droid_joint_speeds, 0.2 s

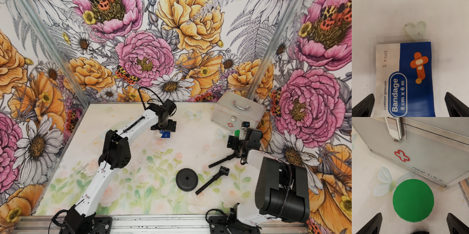R joints -17 89 38 8 -6 -5, 377 -409 77, 73 -12 -68, -18 -98 -1, 90. L joints -35 152 144 -66 -8 -27, 480 0 48, 31 -3 -95, -12 -99 0, 96. Camera -68 -61 797, 65 -1 -76, -1 -100 0

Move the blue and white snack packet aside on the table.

[0.02, 0.35, 0.12, 0.21, 0.00, 0.01, 0.07, 0.00, -0.02, -0.35, 0.31, 0.01, 0.00, 0.00]
